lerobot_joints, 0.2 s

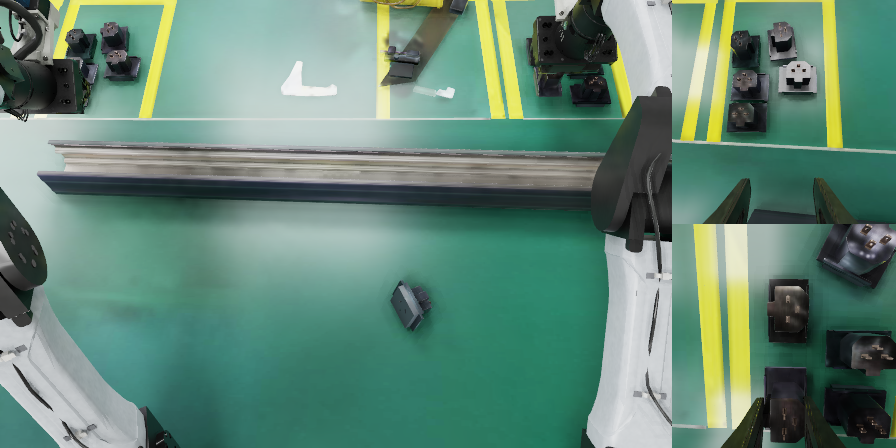R joints -3 148 141 -64 -3 -4, 574 -252 52, 33 4 -94, 4 -100 -3, 29. L joints 26 119 94 -30 12 21, 494 432 105, 60 6 -79, 4 -100 -4, 45. Camera -5 1 699, 44 7 -89, 4 -100 -6
{"right_j1.pos": -3.2, "right_j2.pos": 148.4, "right_j3.pos": 141.4, "right_j4.pos": -63.9, "right_j5.pos": -3.2, "right_j6.pos": -4.4, "right_grip.pos": 32, "left_j1.pos": 25.9, "left_j2.pos": 118.6, "left_j3.pos": 94.2, "left_j4.pos": -30.1, "left_j5.pos": 12.3, "left_j6.pos": 20.9, "left_grip.pos": 49}

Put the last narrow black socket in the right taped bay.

{"right_j1.pos": -3.4, "right_j2.pos": 152.6, "right_j3.pos": 142.6, "right_j4.pos": -64.5, "right_j5.pos": -2.7, "right_j6.pos": -4.6, "right_grip.pos": 0, "left_j1.pos": 25.9, "left_j2.pos": 117.8, "left_j3.pos": 94.9, "left_j4.pos": -30.2, "left_j5.pos": 12.0, "left_j6.pos": 21.2, "left_grip.pos": 50}
